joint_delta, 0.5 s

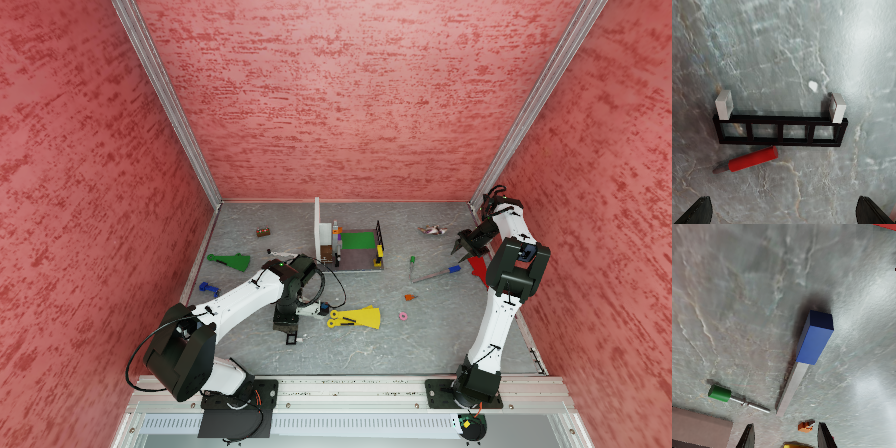R joints -18 134 120 -87 -18 41, 407 -385 81, -7 35 -93, -88 -47 -11, 36. L joints -35 82 55 -64 -2 57, 187 183 85, 0 4 -100, -100 3 0, 79. Camera -126 56 892, 64 -1 -77, 0 -100 1

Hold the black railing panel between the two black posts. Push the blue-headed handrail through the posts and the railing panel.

R483506526476532590501 L500500500500500500501
